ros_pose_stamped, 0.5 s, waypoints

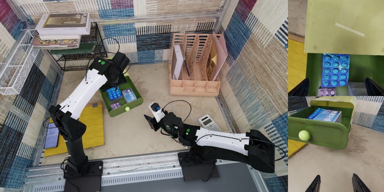R 215 -70 174, 75 58 -32, 61 -79 1, 50. L 365 115 262, 45 19 -87, 39 -92 1, 89. Camera -150 -21 901, 55 -3 -84, -10 -100 -2
right_pose: {position: {x: 0.2150, y: -0.0701, z: 0.1737}, orientation: {x: -0.768, y: -0.265, z: -0.552, w: 0.187}}
right_gripper: {position: 0.0495}
left_pose: {position: {x: 0.3651, y: 0.1155, z: 0.2615}, orientation: {x: -0.948, y: -0.194, z: -0.246, w: 0.048}}
left_gripper: {position: 0.0894}

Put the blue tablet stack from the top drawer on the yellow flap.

right_pose: {position: {x: 0.2149, y: -0.0701, z: 0.1738}, orientation: {x: -0.769, y: -0.264, z: -0.551, w: 0.186}}
right_gripper: {position: 0.0504}
left_pose: {position: {x: 0.3795, y: 0.1236, z: 0.2610}, orientation: {x: -0.950, y: -0.190, z: -0.242, w: 0.049}}
left_gripper: {position: 0.0897}
